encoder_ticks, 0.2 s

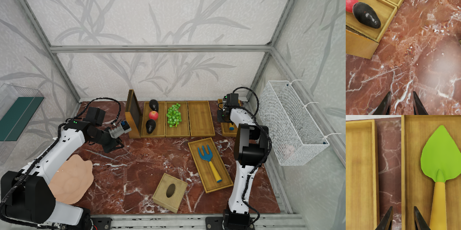R joints -6 124 95 -27 -1 -3, 541 -360 65, 54 -3 -84, -6 -100 0, 29. L joints -11 84 68 -53 23 45, 311 178 162, 25 -44 -86, -86 -50 0, 29. Camera -122 -61 886, 64 0 -77, -1 -100 0
1975,3461,3130,1736,2035,2013,29,1925,3008,2826,1442,2304,2565,29

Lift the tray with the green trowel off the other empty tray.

1976,3486,3095,1797,2038,2016,28,1925,3008,2826,1442,2304,2565,28
